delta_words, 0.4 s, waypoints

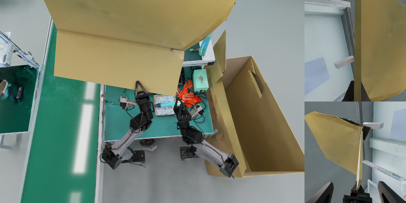R 95 940 331, -18 -71 69, -17 71 68, 73. L -112 839 398, -22 -65 73, 22 -76 -62, 6. Camera 1437, -5 94 34, 100 5 0

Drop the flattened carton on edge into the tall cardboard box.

R right 1 cw 1 close 1 L right 43 up 8 away 11 tipaway 2 cw 7 tipleft 4 close 6
